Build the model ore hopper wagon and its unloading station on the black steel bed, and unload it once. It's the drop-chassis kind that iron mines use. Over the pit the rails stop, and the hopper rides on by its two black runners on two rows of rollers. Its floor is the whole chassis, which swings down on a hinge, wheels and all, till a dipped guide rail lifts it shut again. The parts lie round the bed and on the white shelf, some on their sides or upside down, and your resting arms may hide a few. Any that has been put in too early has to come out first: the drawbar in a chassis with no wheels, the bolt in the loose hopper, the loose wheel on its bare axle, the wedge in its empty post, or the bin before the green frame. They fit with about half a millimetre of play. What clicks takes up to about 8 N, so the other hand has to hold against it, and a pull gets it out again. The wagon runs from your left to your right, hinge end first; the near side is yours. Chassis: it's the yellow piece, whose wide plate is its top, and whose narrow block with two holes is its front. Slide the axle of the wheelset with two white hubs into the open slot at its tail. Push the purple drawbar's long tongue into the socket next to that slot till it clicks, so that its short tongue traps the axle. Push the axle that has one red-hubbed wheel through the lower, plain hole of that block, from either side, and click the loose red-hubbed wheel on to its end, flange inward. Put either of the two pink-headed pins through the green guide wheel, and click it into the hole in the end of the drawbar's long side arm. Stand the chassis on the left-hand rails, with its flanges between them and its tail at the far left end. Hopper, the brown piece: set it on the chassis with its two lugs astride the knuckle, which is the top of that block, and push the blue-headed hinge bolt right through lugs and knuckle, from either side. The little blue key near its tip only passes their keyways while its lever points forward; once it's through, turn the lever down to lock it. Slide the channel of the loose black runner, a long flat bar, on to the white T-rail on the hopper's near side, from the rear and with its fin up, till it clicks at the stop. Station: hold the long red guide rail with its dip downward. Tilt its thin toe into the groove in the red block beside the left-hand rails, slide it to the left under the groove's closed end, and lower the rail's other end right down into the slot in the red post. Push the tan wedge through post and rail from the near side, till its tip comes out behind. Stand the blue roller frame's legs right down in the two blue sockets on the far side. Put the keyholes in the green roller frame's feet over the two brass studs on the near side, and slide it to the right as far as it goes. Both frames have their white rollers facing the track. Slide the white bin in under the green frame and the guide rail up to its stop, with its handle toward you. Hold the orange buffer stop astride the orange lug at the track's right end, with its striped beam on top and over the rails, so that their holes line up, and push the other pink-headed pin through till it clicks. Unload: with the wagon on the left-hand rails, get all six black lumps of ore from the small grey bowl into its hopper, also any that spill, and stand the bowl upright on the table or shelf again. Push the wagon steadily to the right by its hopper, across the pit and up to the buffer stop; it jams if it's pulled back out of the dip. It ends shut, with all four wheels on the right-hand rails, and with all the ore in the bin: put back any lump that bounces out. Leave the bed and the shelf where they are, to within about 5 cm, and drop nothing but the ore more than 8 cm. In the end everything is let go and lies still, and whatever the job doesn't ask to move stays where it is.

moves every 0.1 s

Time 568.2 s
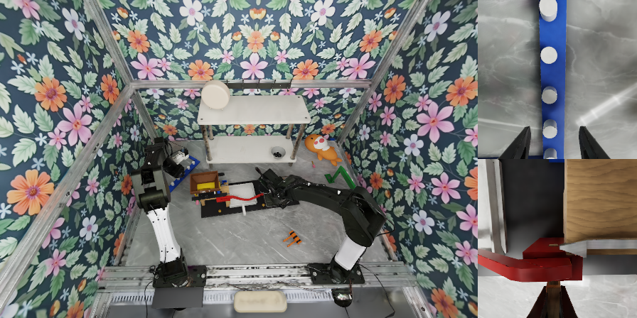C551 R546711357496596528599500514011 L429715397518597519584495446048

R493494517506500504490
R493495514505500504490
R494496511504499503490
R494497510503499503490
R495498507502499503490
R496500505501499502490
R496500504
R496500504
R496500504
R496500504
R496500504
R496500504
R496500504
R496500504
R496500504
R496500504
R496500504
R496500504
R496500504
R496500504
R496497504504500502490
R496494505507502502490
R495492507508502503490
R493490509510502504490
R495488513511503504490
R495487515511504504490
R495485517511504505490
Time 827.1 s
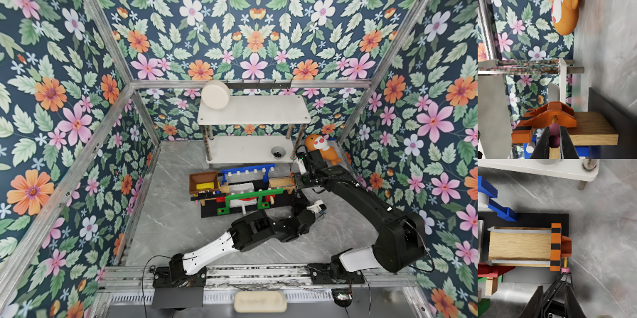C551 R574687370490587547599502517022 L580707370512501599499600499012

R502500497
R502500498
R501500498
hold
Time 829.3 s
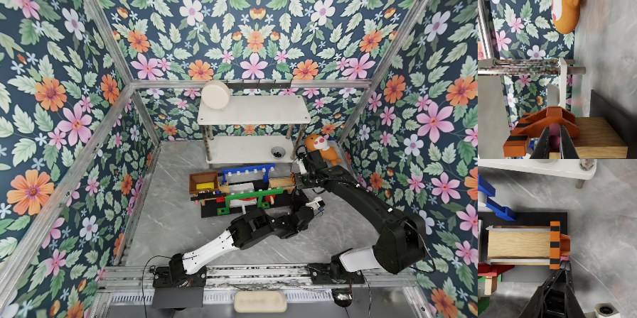C551 R574687369491587548599502516022 L579707374512501599500600499012

L488499519500495501490
L488499515500495501490
L491499511500496501490
L494500508499497501490
L496500506500498501490
L497500504
L498500502500499502490
L500500501
L502500498500501502490
L503500497
L503500497
L503500498
L502500498
L502500498
L502500498
L502500498
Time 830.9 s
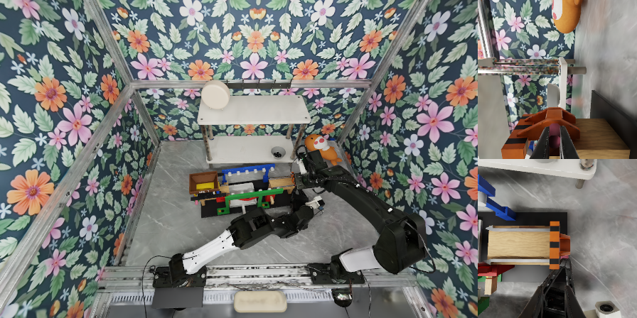C551 R574687369491588548599502516021 L579707375511501599500600499012

L502500499
hold
L501500500499500501514
L501500500499500501505
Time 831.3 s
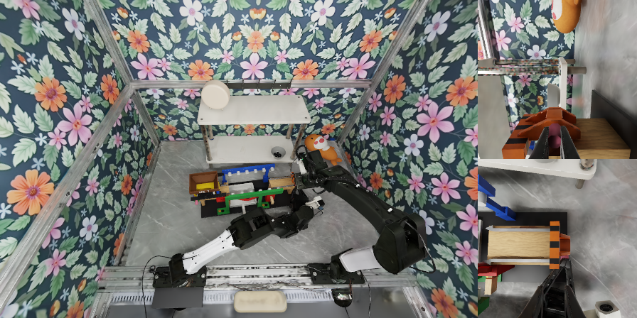C551 R574687369491588548599502516021 L579707375511501599500600499017

L502500496
L501504492
L501503489
L502503486
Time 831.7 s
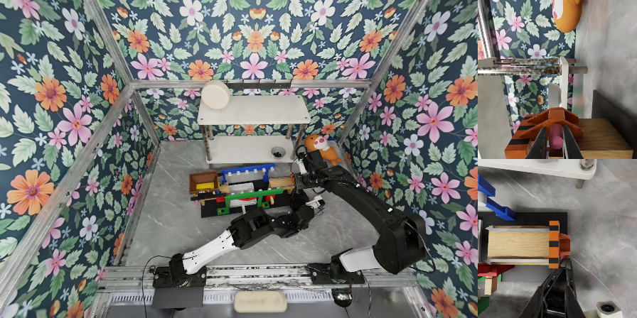C551 R574687369491588548599502516021 L579707375510501599499600499017

L500501484500500500500
L498500482500499498500
L498501479500500499500
L499501478
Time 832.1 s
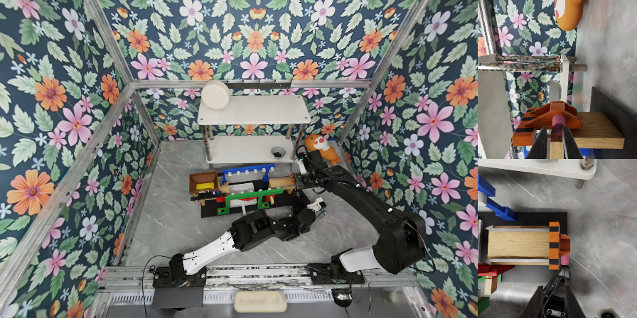C551 R574687369491588548599502516021 L579706370509500600502600500017

L499502479
L497503483499502503500
L496503487498501504500
L495501489498501505500
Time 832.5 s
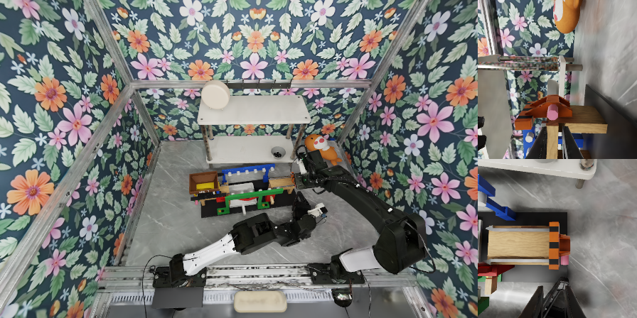C551 R574687369491588548599502516021 L580708366510500600502600500017

L497497489499501504500
L498496488499502504500
L498497490499502503500
L497497493499501503500
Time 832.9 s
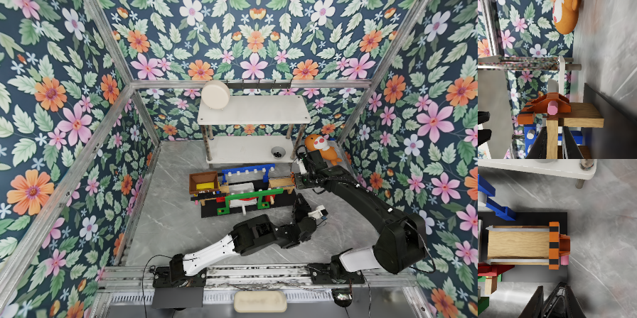C551 R574687369491588548599502516021 L580708363510500599501600500017

L497497495499501503500
L497496496499501503500
L497497497499501503500
L498497497499501503500
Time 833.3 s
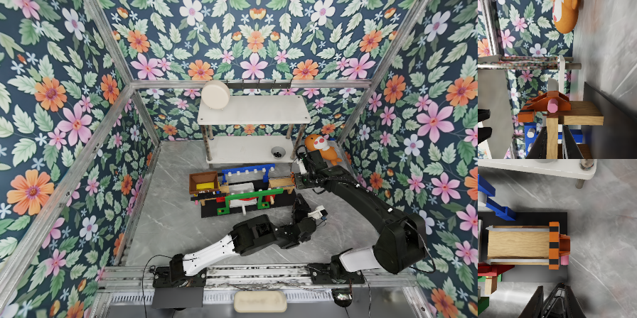C551 R574687369491588548599502516021 L579708363510500599501600500017

L499497497499501503500
L500499498
L500503498499501503500
L501505499
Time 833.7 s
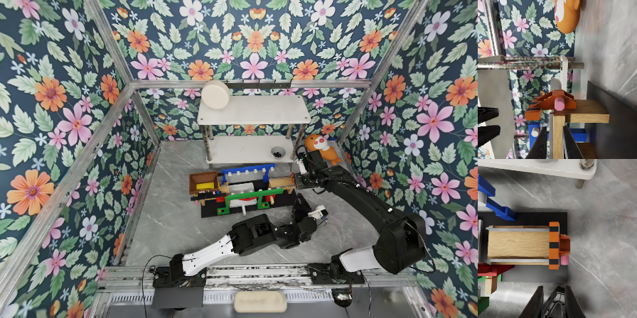C551 R574687369491588548599502516021 L579706362511501599500600499017

L501505500
L501503500
L501502500
hold
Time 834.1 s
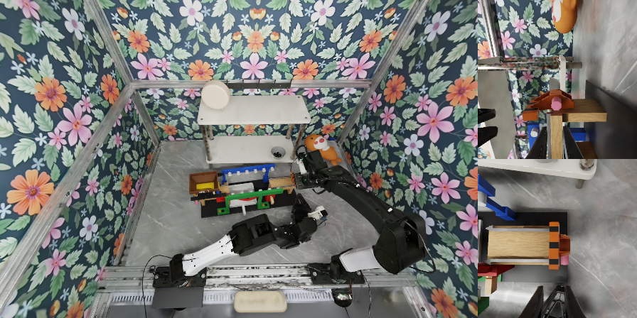C551 R574687369491588548599502516021 L579707362511501599498600499017

hold
L499500493
L496500485500499498500
L498504479499500500500
L501503476499501501500
L502491481496506502500
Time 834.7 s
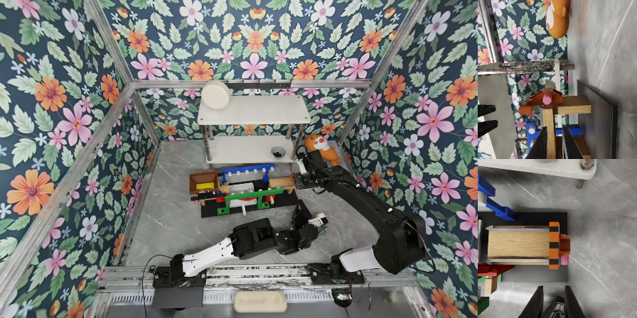C551 R574687369491588548599502516021 L580711355515504599493600497017

L502483488492509504500
L496471496492508501500
L495463499492507497500
L491470499494505496500
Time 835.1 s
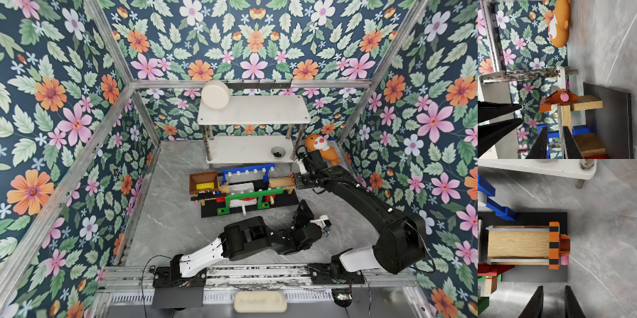C551 R574687369491588548599502516021 L579700351524510597493599491017

L489480499494504498500
L489488500495503499500
L490491500495503499500
R497499502502497500500 L490490499495503499500
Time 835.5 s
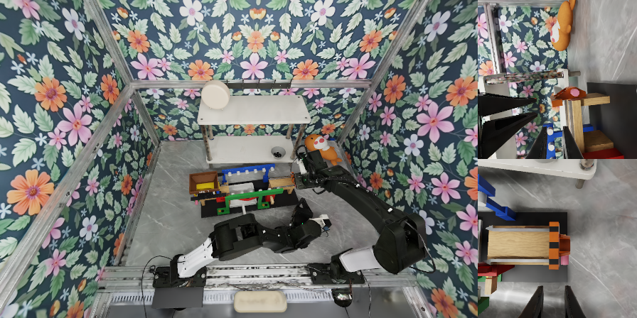C551 R574687369491588548599501516021 L577694349529515595493599486017

R494497504503494501500 L490489499495503498500
R492495513505487499500 L491488496494503498500
R491494521507482498500 L492489493494504497500
R490492529509478497500 L491491492494504498500
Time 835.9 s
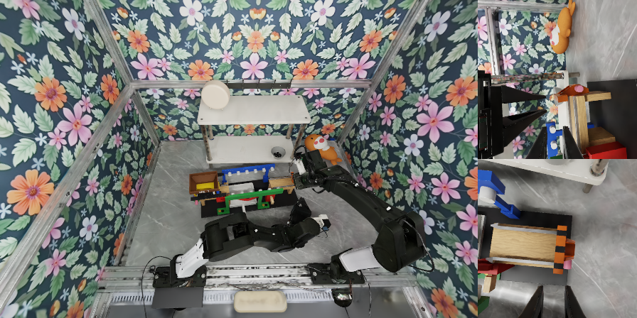C551 R573688371488587547596499527021 L574690347534519592494598482017

R488488534511476497500 L490492491494504498500
R487482537513475498500 L490493491494504498500
R485479538514473498500 L490492491493504498500
R485480537514472498500 L490493490493504498500
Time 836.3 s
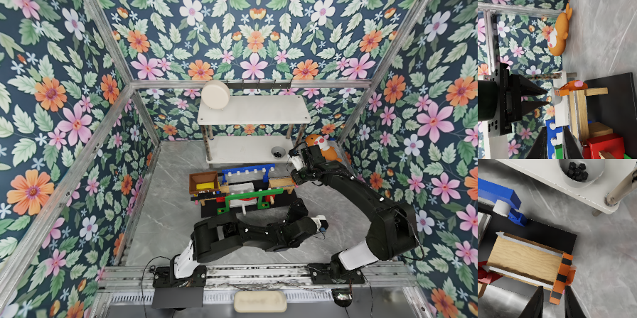C551 R570687379480585549588493548021 L571686344538524589495597476017

R484482535514471498500 L490493490493503498500
R484483533513471499500 L488496494493503498500
R483482532513470499500 L486498497492502499500
R483483533513470499500 L482498503492501499500
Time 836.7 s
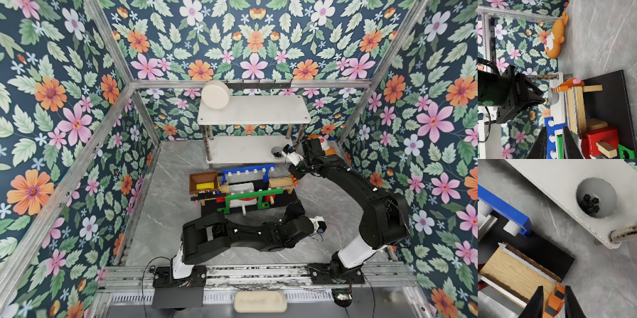C551 R567686387469582548572487568021 L568683341542530586495595469017

R483484532513470499500 L481496506492499498500
R483489534512472499500 L479496513493497497500
R484493537511474499500 L478496517494496497500
R489499537508483499500 L478498519494495498500
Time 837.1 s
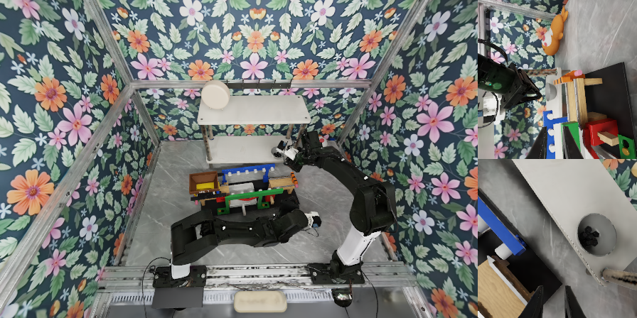C551 R562686397460579546553479582021 L562680344542534584498593463017

R494505535506490499500 L479499519495495498500
R495507528504494500500 L480499519495494498500
R493506524504495501500 L480499519496494498500
R493502520504497502500 L480500519496494498500
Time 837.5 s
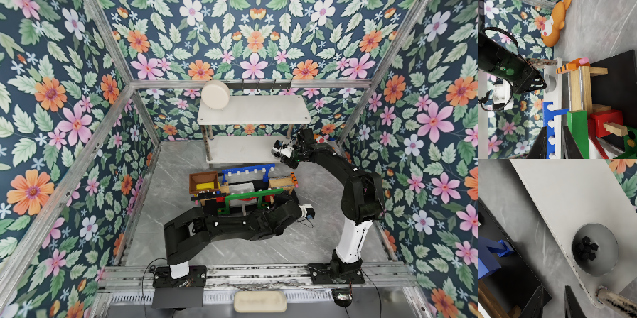C551 R561692404460580544548478585021 L556679349539537584502591459017

R493498518505498503500 L479500519496495498500
R494496517505498503500 L479501519495495498500
R494496517505498503500 L479502518495495498500
R494496517504498503500 L479505516493495499500
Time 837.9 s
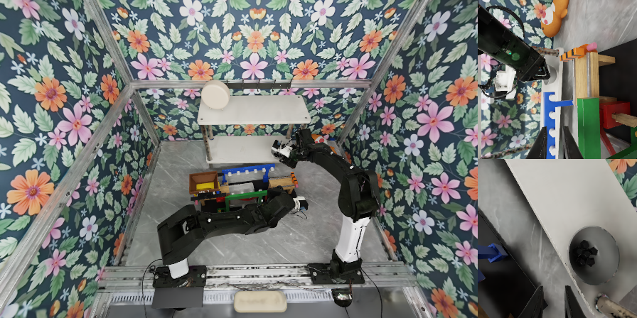C551 R560694407459580544547477585021 L550678355536540584506589455017

R494497516504498503500 L478508514491496500500
R495497515504498503500 L470510516488494500500
R495497514504499503500 L464510519487493499500
R495495513504499503500 L467508518488493498500
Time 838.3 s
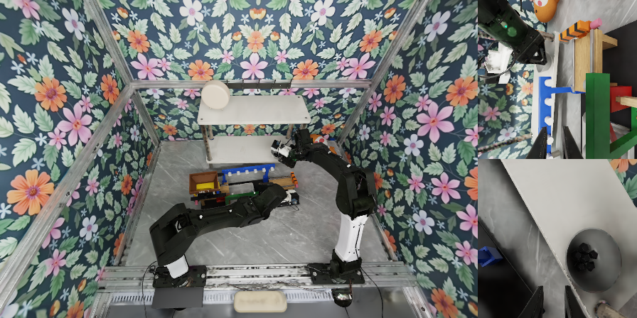C551 R560696409459580544547477585021 L541679360531549581509584446017

R495494513504499503500 L465507517489492497500
R496494513504499503500 L464507516488492497500
R496494513504499503500 L463506516488491497500
R496495512503499503500 L459504517489490496500
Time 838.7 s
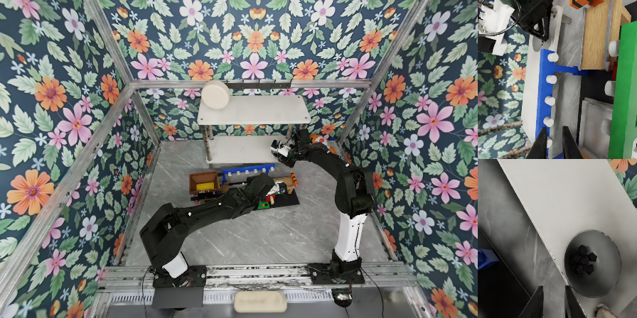C551 R559697410459580544547477585021 L529680365526557578517577439017

R496496512503499503500 L459503516489489495500
R496495512503499503500 L461501515490489495500
R496496512503499503500 L460499514491489495500
R495496513504499503500 L460497514492488495500
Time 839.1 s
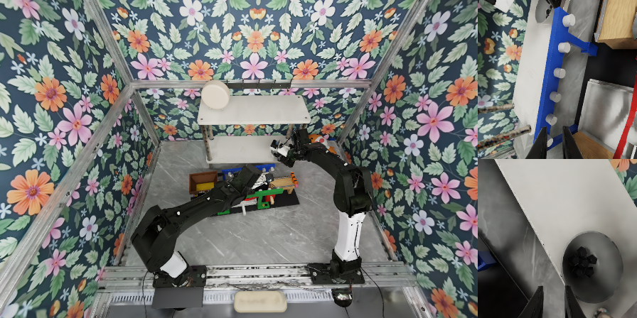C551 R559698411459580544547477585021 L516679370520563575528570434017

R495495512504499503500 L465495512494490495500
R496494511504499503500 L468493512495490495500
R496493510503499503500 L470491512496491495500
R496492509503499503500 L470491511496491495500
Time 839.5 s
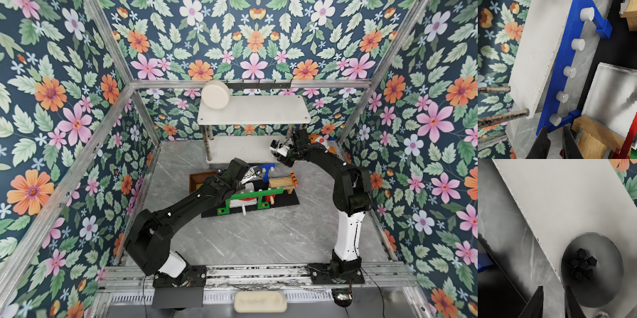C551 R559699412459580545547477585021 L505678372515567573538564433017

R496492509503499503500 L471490510497491495500
R497493507503499503500 L474489508497491495500
R497494506503499502500 L477489506497492495500
R498496504 L477490505497492495500
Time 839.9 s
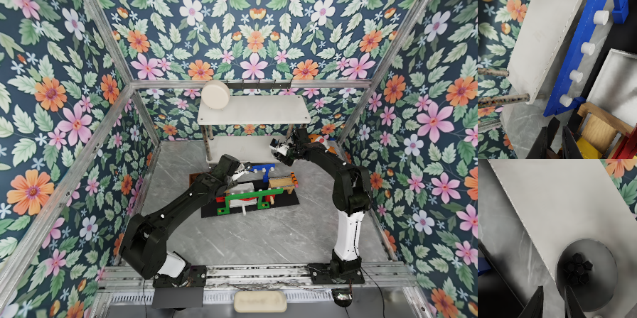C551 R558698413458578546547476585021 L495678373511570571546559434017

R498497503 L477490505497492495500
R499498502 L478490504497493494500
L478491504497493494500
L479492502496493494500
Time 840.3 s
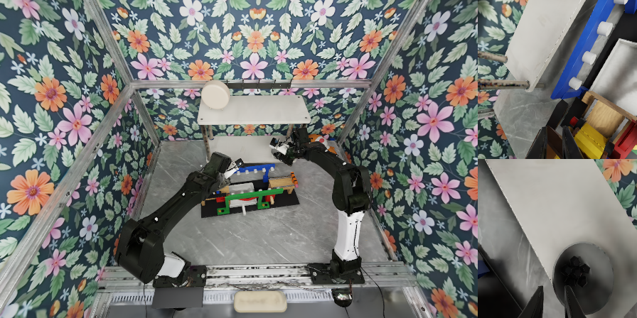C551 R557697414457577547547475585021 L488677373509573568554554435017

L479494499495493495500
L475496493492492493500
L471497489489490492500
L465497484487488490500
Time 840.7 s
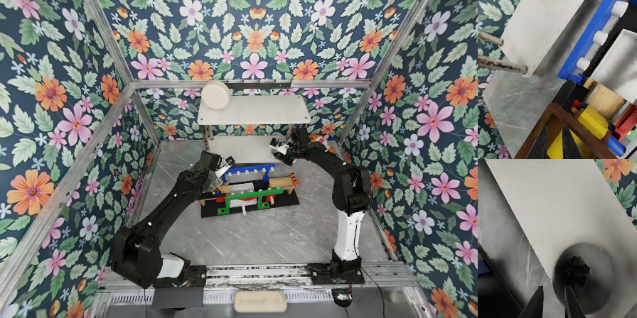C551 R557697414457577547547475585021 L479677370508578563563544437017

L461499481486486490500
L472498484489489491500
L473495483490488490500
L472494482490487489500
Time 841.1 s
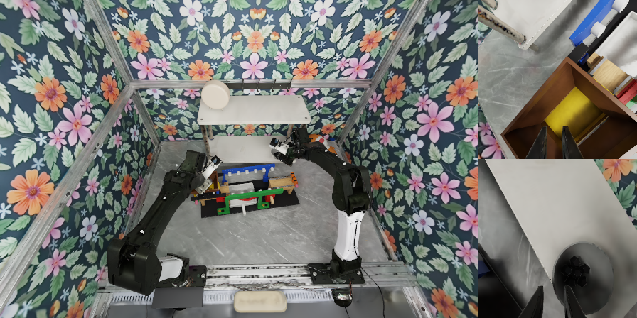C551 R557697414457577547547475585021 L468677364508584554575531442017

L475493486492488491500
L475493482492487490500
L475493479492486489500
L472495473490483487500
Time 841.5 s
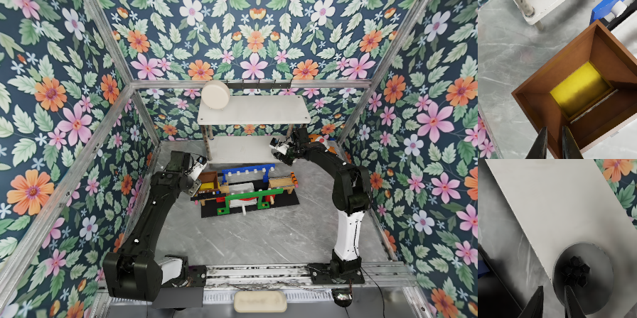C551 R557697414457577547547475585021 L459676357508587549586518453017

L473497471490483487500
L485499478492489490500
L491503479491491490500
L493507480491492490500
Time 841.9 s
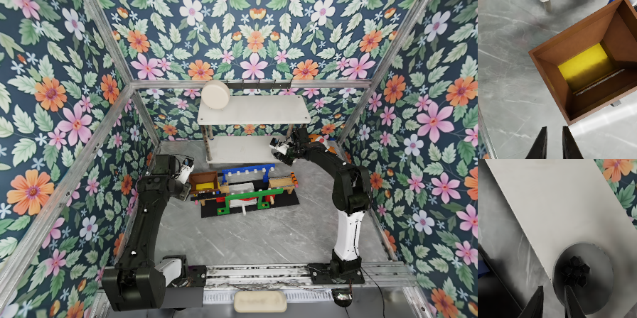C551 R557697414457577547547475585021 L453674350510589545593507465017

L491508480491491490500
L494508484492493492500
L495510487493494495500
L494511490494495496500
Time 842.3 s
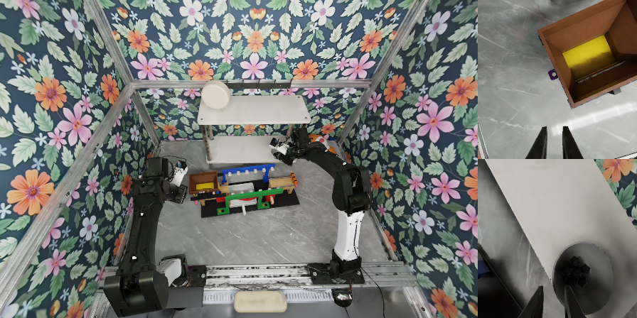C551 R557697414457577547547475585021 L450674346512589543596500473017

L492511491495495498500
L491509493496495498500
L492509494497495498500
L492509494497495499500
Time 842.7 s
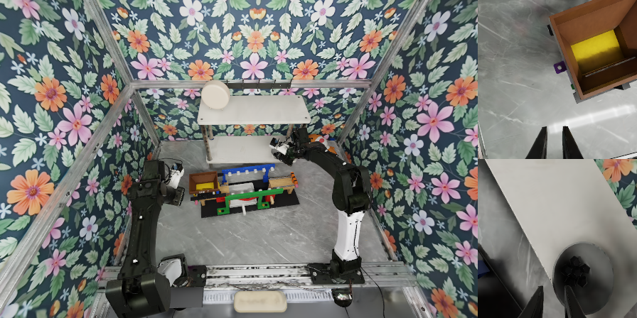C551 R557697414457577547547475585021 L448676344511590543598499478017

L492509495497496499500
L494507498497497499500
L495507499497498499500
L498507500497499499500
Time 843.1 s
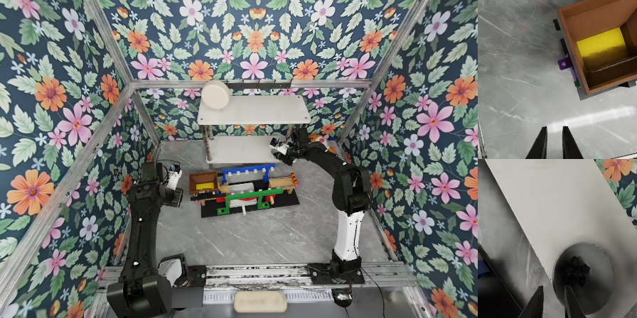C551 R557697414457577547547475585021 L446676343510590543598498481017

L498507500497499499500
L498506500497500499500
L498506500497500499500
L499506500
L500505500
L500504500
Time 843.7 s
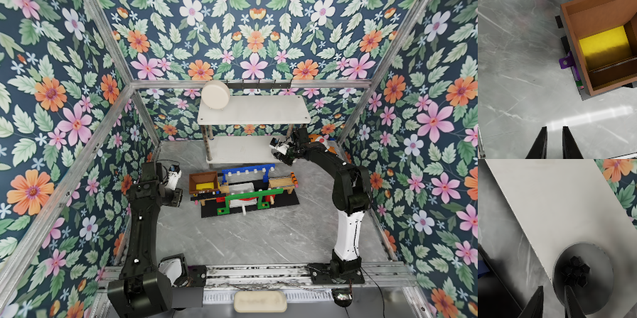C551 R557697414457577547547475585021 L446677343510590542598497482017

L500502500
hold
hold
hold
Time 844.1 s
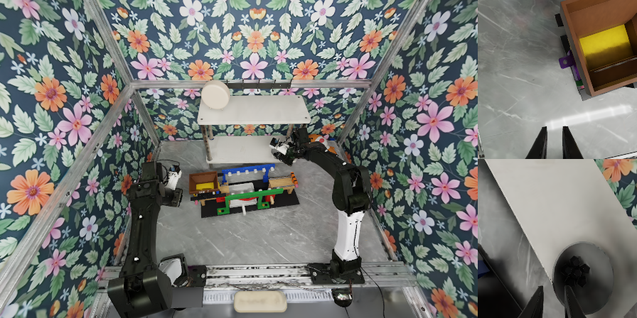C551 R557697414457577547547475585021 L446678343511591541598497482017

hold
hold
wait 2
R499503500
R498506502
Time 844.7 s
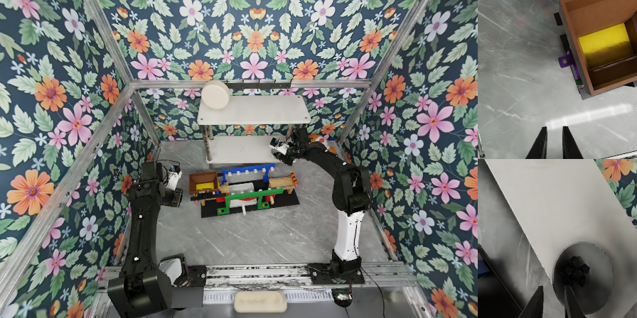C551 R558697414457577547547475585021 L446678343511591540598497481017

R498508503
R497509504
R496507505
R494504507
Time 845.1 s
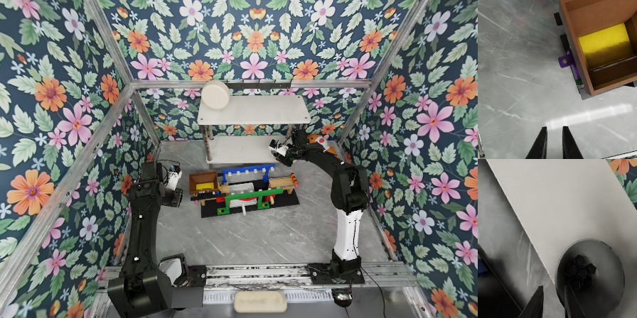C551 R558700414458579545547477585021 L446678343511591540598497481017

R493503508
R492503508
R491504507
R491504507
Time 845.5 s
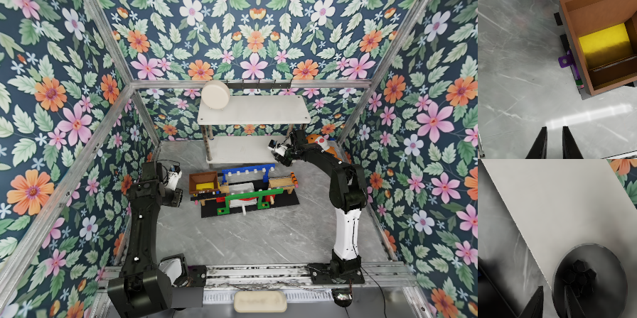C551 R557702416458578546547476585021 L446678343511591540598497481017

R491504507
R492505507
R493503505
R494501503
